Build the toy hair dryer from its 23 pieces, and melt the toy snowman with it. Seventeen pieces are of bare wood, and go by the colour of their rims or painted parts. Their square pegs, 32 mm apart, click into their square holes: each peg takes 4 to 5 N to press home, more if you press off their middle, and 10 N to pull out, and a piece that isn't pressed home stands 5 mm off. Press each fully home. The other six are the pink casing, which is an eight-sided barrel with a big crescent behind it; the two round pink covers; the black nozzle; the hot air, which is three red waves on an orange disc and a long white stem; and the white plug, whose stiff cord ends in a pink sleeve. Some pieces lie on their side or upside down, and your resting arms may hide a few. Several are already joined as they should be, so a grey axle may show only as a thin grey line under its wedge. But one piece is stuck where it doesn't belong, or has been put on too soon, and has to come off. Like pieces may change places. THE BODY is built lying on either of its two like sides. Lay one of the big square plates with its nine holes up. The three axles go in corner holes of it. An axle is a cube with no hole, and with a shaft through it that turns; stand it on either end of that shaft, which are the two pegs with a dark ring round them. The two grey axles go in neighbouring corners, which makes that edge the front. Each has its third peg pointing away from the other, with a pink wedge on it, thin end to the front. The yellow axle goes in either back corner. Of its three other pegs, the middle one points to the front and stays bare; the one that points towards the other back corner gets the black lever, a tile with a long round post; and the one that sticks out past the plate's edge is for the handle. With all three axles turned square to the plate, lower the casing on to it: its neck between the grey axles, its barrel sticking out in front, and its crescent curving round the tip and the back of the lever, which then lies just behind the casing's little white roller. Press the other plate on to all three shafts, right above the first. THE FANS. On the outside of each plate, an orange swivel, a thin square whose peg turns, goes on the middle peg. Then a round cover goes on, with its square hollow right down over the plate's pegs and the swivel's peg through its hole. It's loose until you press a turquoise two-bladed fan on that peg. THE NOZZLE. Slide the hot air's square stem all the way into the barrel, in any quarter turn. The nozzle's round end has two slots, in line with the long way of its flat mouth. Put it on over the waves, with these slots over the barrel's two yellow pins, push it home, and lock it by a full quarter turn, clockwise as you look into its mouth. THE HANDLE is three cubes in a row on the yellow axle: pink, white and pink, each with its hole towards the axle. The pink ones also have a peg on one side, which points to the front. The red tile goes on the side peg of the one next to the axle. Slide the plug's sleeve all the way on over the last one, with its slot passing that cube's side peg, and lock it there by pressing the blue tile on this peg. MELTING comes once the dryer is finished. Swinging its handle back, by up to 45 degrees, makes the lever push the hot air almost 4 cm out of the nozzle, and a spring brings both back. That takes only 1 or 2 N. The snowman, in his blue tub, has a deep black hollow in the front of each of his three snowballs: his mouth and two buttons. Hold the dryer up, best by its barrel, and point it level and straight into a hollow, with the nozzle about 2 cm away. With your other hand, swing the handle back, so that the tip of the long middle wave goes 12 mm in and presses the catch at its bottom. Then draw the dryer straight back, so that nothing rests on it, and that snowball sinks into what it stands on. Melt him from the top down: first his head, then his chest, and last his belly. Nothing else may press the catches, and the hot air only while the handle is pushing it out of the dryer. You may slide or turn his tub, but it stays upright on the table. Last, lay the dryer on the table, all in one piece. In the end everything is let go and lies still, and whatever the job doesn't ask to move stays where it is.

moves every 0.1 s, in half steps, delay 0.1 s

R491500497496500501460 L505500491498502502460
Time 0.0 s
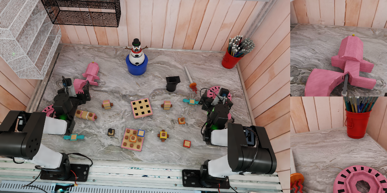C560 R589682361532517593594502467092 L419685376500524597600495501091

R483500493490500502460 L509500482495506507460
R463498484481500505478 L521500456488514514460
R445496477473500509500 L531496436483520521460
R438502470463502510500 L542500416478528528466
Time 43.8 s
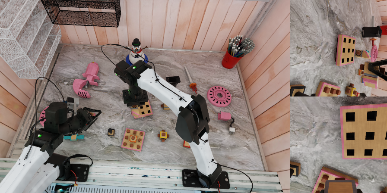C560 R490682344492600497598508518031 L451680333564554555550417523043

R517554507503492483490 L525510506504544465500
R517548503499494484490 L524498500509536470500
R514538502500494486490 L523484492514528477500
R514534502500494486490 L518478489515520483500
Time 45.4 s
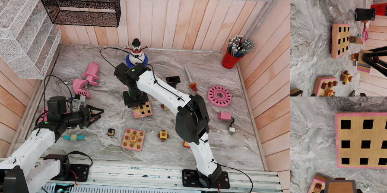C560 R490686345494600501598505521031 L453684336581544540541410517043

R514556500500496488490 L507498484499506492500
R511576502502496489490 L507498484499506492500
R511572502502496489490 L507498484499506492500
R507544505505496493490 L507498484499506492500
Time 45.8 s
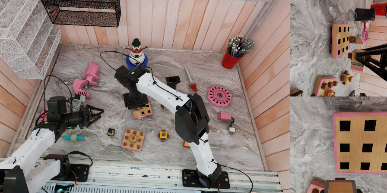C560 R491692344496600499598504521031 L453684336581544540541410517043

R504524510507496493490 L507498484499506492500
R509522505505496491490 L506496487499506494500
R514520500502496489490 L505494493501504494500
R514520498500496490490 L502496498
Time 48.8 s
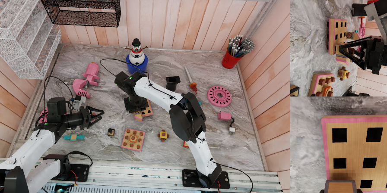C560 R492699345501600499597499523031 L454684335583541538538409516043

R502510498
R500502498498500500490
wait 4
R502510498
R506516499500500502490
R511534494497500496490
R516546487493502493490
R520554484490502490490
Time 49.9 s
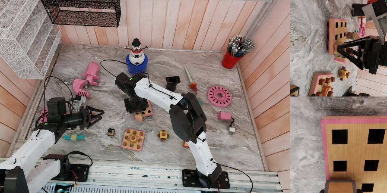C560 R492700345501600500597499524031 L454684335583541538538409516043

R525564481487502486490
R523560482487502486490
R520554484488502488490
R514532489493502493490
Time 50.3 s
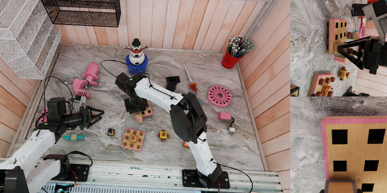C560 R492700345500600500597500524031 L454684335583541538538409516043

R506510497498502498490
R504504499
R502498500500502500490
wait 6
R502500502500500500516
R502500502500500500516
R502500502500500500512
hold
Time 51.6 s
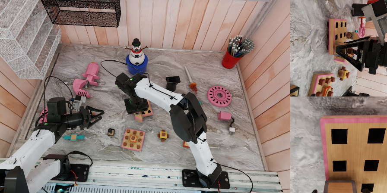C560 R493700345500600500597500524045 L454684335583541538538409516043

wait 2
R498490500
R498484502503500504500
R496466503507500507500
R495448505510500510500
R493438505512500512500
R493434507512500512500
R495442505507500507500
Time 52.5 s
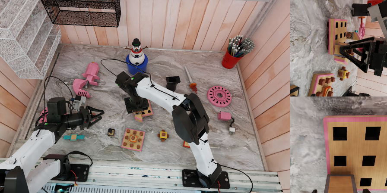C560 R492697345498600503597501524046 L454684335583541538538409516043

R498452502
R506444499498502498500
R516436497495502493500
R540440499501506494500
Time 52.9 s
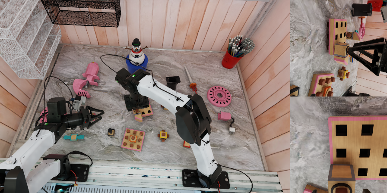C560 R492690346496600504597502524046 L454684335583541538538409516043

R564462497505508493500
R607478498515514493520
R626462513529518501520
R631446528542520509510
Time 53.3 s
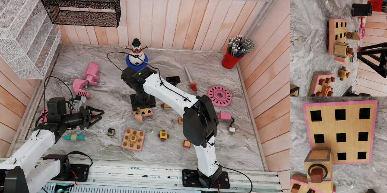C560 R503688343502600503598498519060 L454684335583541538538409516043

R627440539551520512500
R607450542548516510500
R590460541542512507500
R558480541533506504500
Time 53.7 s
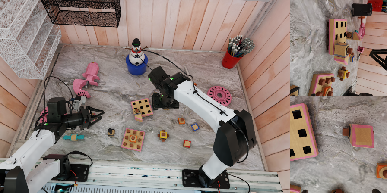C560 R527681344500597523600499505065 L454684335583541538538409516043

R537496538525504502500
R516506534518500501500
R503506532514498502500
R499498527513498502500
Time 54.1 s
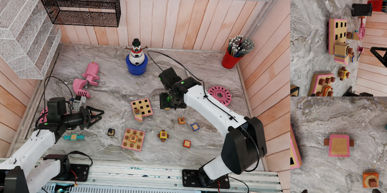C560 R532683347500596529600499503065 L454684335583541538538409516043

R498492521511498502500
R501492516508500501500
R502494514506500501500
R504494511
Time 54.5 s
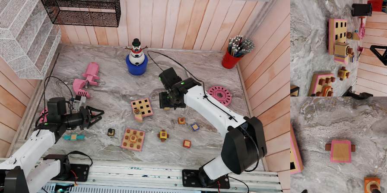C560 R531683348499595531600500504065 L454684335583541538538409516043

R504494511
R502494510
R502494510
R502494510
R502494510
R502494510
R502494510
R501494508
R501494506
R501496504
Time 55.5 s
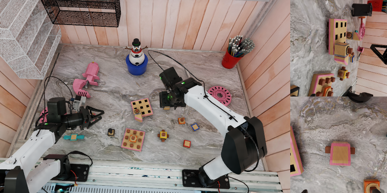C560 R531683349499595533600500504065 L454684335583541538538409516043

R502496502
R502496502
R502496502
R502496502
R500496502
R500496502
R502496502
R500496502
R500496502
R501508508502504500500
R500520512502506500500
R499532516502508500500
R499542520502510500500
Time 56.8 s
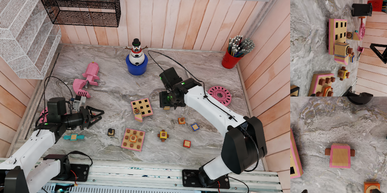C560 R531684350499594534600500503065 L454684335583541538538409516043

R500550524500510500500
R500552526502508502500
R499552529502506502500
R497550527
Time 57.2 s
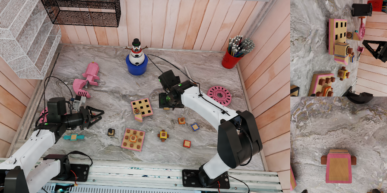C560 R532691352500594533600499501065 L454684335583541538538409516043

R495550529
R495550527
R496536521
R496520515
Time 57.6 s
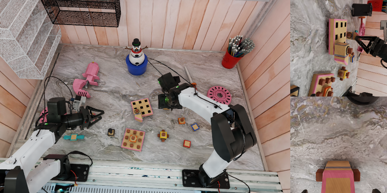C560 R532699355501594533600499499065 L454684335583541538538409516043

R496506511
R497504507
R498506502
R498506502
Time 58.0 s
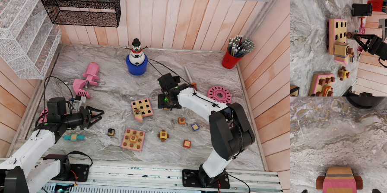C560 R532700357500594535600500499065 L454684335583541538538409516043

R498506500
R500506500
R500506500
R498506500
R498506500
R500506500
R500506500
R500506500
R500506500
R498508500
R496510499
R496510499
R496508499
R496504499
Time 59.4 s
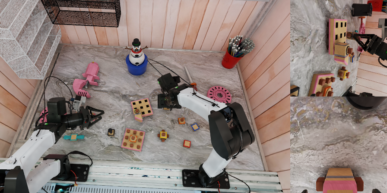C560 R532700357500594535600500499065 L454684335583541538538409516043

R495502497
R496502499
R498502498
R496502499
R496502499
R495502497
R496502499
R496502499
R496502499
R496502499
R495502497
R498502498
hold
R500500500498500500460
R498500498498498500460
R498500498498498500473
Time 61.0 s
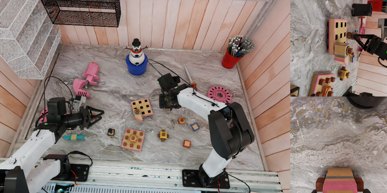C560 R532701357500594534600500499038 L454684335583541538538409516043

R496500499498500500488
R496500499498500500489
R498500498498500500489
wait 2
R496500499
R496500499
hold
R498490498 L504498499505502503515
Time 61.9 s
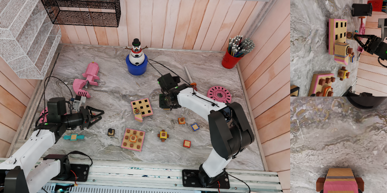C560 R532701357500594534600500499030 L454684335583541538538409516043

R498480498 L506494499511504506515
R498452498 L514486500528508511508
R494426501500498502490 L521478502546512518500
R475410498502490510490 L533468504568518527500
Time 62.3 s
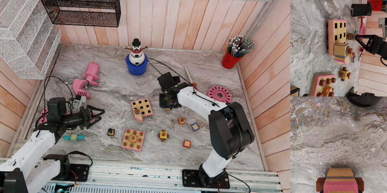C560 R532699357501595532600499499030 L455683334583541538540409510057

R459402489499482516490 L538462510583522532500
R428400474495468527490 L539456514596522536500
R400400464492454536490 L538454518602522537500
R372398455489442544490 L538450520606522538500
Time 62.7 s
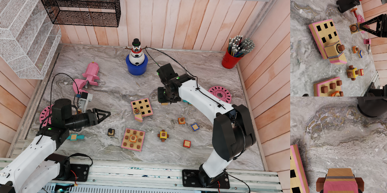C560 R524685357489595530599509509030 L463678333583537541552421467057

R361394449486436549490 L538446522608522538500
R370402452486440547490 L538444522610520538500
R382420451485444543490 L538440522610520536500
R415452456485456531490 L534444520599518532500
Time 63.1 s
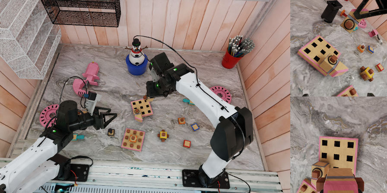C560 R507671354464591523591528532030 L469674333583533545555451432057

R438470460486466523490 L528450520588514527500
R462478470491478516490 L528456523568510519500
R474482480496484511490 L533460527553506511500
R481484485499488508490 L533464527537502504500
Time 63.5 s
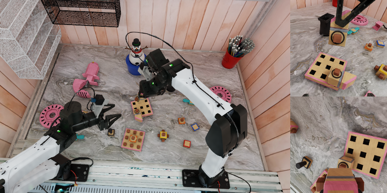C560 R499668350454588511583538541030 L473672335584529547552485416057

R484484491501492508490 L529460527528500499500
R484484493501492508490 L520450523525498494500
R484484493501494508490 L514450520521498492500
R484484493501494508490 L511456514519498493500
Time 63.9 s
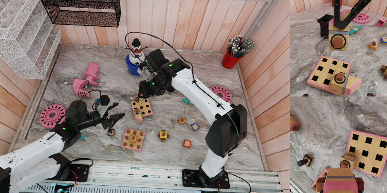C560 R499667350453588510582539542030 L476673337583528548551493415057

R484484493501494508490 L510460510515500495500
R484484493501494508490 L510464510513500496500
R485484495501494508490 L510464508513500496500
R485484495501494508490 L508466509511500494500
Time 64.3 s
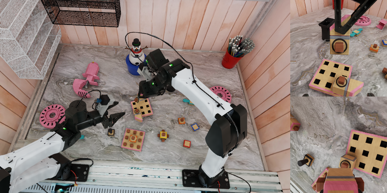C560 R499667350453588510582539542030 L477672337583527548552494414057

R485484495501494508490 L508466509511500494500
R487486494501494508490 L507466507511500494500
R487486494501494506490 L509468507511500494500
R487486494501494506490 L509468507511500494500
R489486496503496506490 L509468507511500494500
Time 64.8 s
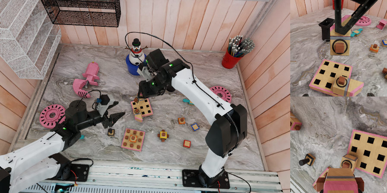C560 R498667349452587509581540543031 L477671337583527549552495414057

R489488496503496506490 L507468507511500496500
R489490496501496504490 L507468507511500496500
R489490496501496504490 L507468507511500496500
R491490495501496504490 L507470507511500496500
R491490495501496504490 L507468507511500494500
R491492495501496504490 L507470507511500494500
R491490495501496504490 L507468507509500494500
R491490497503496504490 L509470507509500494500
R491490497503496504490 L509470507510500496500
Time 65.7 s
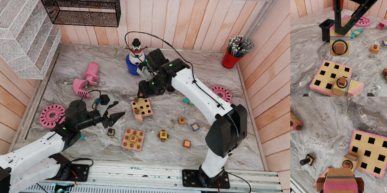C560 R498667349452587509581540543031 L477671337583526549551495414057

R491490497501496504490 L509470507510500496500
R491490497501496504490 L507470507510500496500
R496496499500498502490 L525476516509500494500
R500500500500500500490 L541482523509502494500
L554484533511502492500
L557474537512502490500
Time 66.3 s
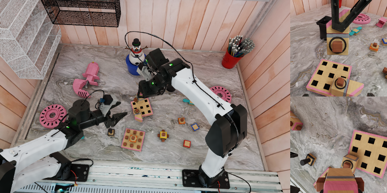C560 R498666349452587509581540543031 L481676339584530546550494414057

L560462540516500485500
L562458542517500483500
L544458531516498485500
L526456522514498485500
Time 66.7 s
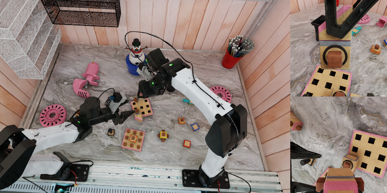C560 R498666349452587509581540543031 L488678343585529545548494413057

L515450514514498487500
L512454512512498488500
L512460510510498490500
L512462510510498490500
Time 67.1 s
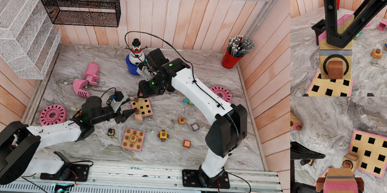C560 R498666349452587509581540543031 L489676344585526546548495413057

L512464508509498492500
L512466508509498492500
L512466508509498492500
L512466508509498492500
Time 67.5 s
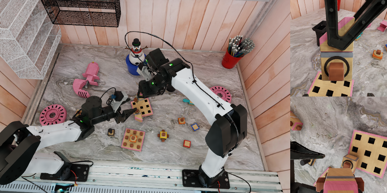C560 R498666349452587509581540543031 L489676344585526546549495413057

L512466508509500492500
L512466508509500492500
L511466506509500492500
L511468506509500492500
L509468507509500492500
L509468507509500492500
L511468506509500492500
L511468506509500492500
L516450509512500488500
L520432513515500483500
L520434513515500483500
L518442509514500485500
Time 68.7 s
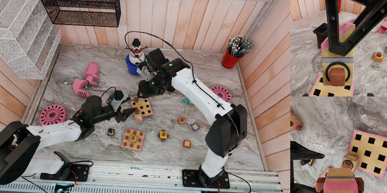C560 R498666349452587509581540543031 L490674345585524547549496413057

L509474503507500493500
L502496500502500498500
L502496500
L502494500
L506494497
L506494497
L506496497
L506496497
L506494497
L506494497
L506494497
L506494497
L506494497
L506494497
L504494497
L502494500
L502496500
L502496500
hold
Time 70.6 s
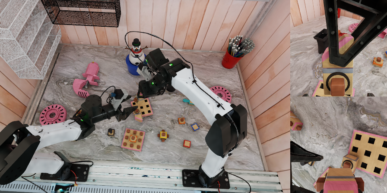C560 R498667349452587509581540543031 L490672345586521547549496413057

hold
hold
L513500506
L524504512
L534506520
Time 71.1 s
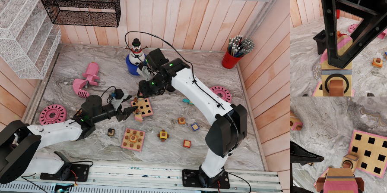C560 R498667349452587509581540543031 L491673345586521546548496412057

L537492528
L527476528505496495500
L516472520507496495500
L507474515505496495500
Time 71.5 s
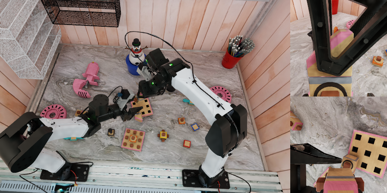C560 R498667349452587509581540543031 L496676346586524545547495412057

L506478511506496497500
L506480511506498497500
L506480511506498497500
L504480511506498497500
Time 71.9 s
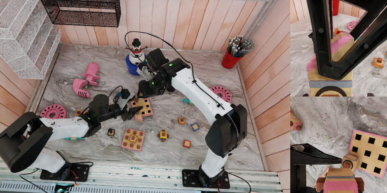C560 R498667349452587509581540543031 L496676347586523546548495412057

L504480511506498497500
L504480511
L504480511
L504480511
L504482511
L504482511
L504484510
L501486508
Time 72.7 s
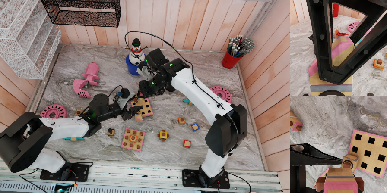C560 R498667349452587509581540543031 L496675347586522546548496412057

L503486508
L501490508
L501492506
L501492506
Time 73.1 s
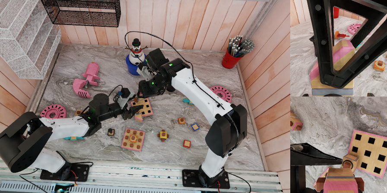C560 R498667349452587509581540543031 L496674347586521546548496412057

L503492504
L503492504
L501494504
L501494504
L501494504
L501494504
L501492504
L501494504
L501490506
L501490508
L503490506
L503494504
L500500500
L500502500
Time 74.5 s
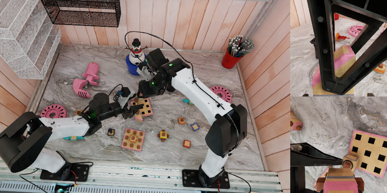C560 R498667349452587509581540543031 L497673348586520546548496412057

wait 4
L498502500498500500462
L498502500498500500462
L500502500498500500480
L501502496500502500489
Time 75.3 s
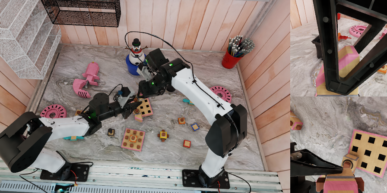C560 R498667349452587509581540543031 L496673348586521547549497413031

L501502496500502500489
L502502498500500500489
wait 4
R500500502
R502500502
R502500502500502500514
R502500502500502500513
R502500502500502500510
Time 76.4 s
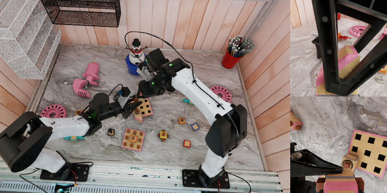C560 R498667349452587509581540543042 L497673348586521547549497413031

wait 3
R504492497
R504484497502500502500
R505466495507500505500
R508446490512500508500
R508440488514500508500
R508438488514500510500
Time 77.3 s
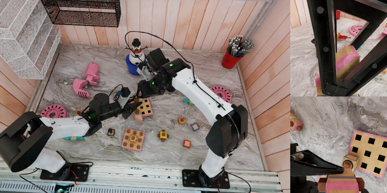C560 R498665349451587511581540544042 L497673348586521547549497413031

R515450491507500503500
R523460492498500500500 L498504498
R533468492490502502500 L491508497491496506490
R542474497487504504500 L483508497485490507490
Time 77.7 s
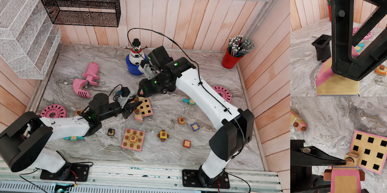C560 R500660348450586513580540544043 L497672348586519547549497413031

R544506498483512517500 L464506494472476513490
R540530497482518527500 L450500492462464517490
R536550496482524540500 L434504491449450523490
R527542505487528551500 L424512495440442527490
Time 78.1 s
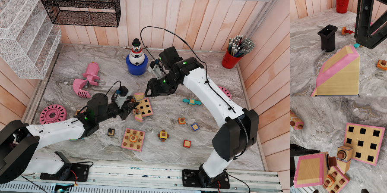C560 R510668347446584506581551528043 L491671346578532555560488421031

R521528519494532558500 L423522501434436530490
R517522528496534562500 L421534500430434532490
R515522530497534563500 L440546502429432535490
R516520532497534563500 L456552506431434536490
